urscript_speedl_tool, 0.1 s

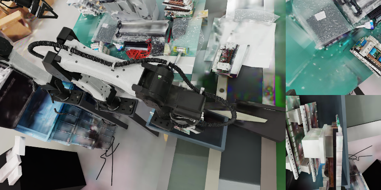R -88 551 150, -7 99 -7, -46 -10 -89, 7. L -574 385 665, 38 90 19, 60 -9 -80, 93. Camera 668, -29 87 41, 95 32 0

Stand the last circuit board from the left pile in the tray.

speedl(in_tool([0.008, -0.002, 0.093, -0.02, -0.03, 0.05]), a=5) # right
rq_move(255) # right
speedl(in_tool([0.000, 0.000, 0.000, 0.00, 0.00, 0.00]), a=5) # left
rq_move(0) # left
